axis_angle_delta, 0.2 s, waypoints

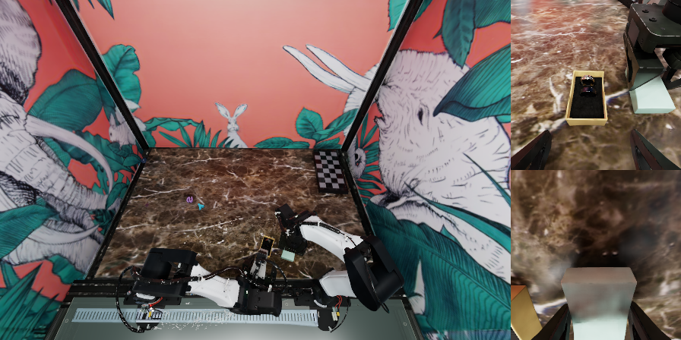R 158 -201 21, 0 0 -100, -30 -95 0, 50. L 105 -92 41, 84 -29 -45, -31 -95 3, 77. Camera -132 -54 874, 64 0 -77, 1 -100 1

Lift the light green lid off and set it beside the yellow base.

right position: 0.0 0.0 0.0; gripper: 4.6
left position: 0.5 0.2 0.0; rotation: 0.70 -0.69 0.20 2.8; gripper: 7.6
